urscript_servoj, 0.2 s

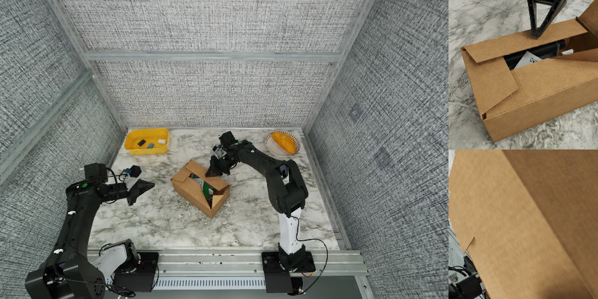R joints 29 114 89 -43 -43 30, 331 18 134, -11 72 -68, 9 -68 -73, 0. L joints 19 59 47 -56 60 65, 230 227 215, 45 -76 -47, -86 -50 -1, 0. Camera -125 -52 873, 63 -1 -78, 0 -100 0
servoj([0.5135, 1.9927, 1.5532, -0.7585, -0.7572, 0.5295]) # right
rq_move(255) # right
servoj([0.3274, 1.0287, 0.8183, -0.9775, 1.0483, 1.1421]) # left
rq_move(255) # left

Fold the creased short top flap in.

servoj([0.5070, 1.9358, 1.6719, -1.0634, -0.6871, 0.3825]) # right
servoj([0.3250, 1.0304, 0.8132, -0.9773, 1.0485, 1.1432]) # left
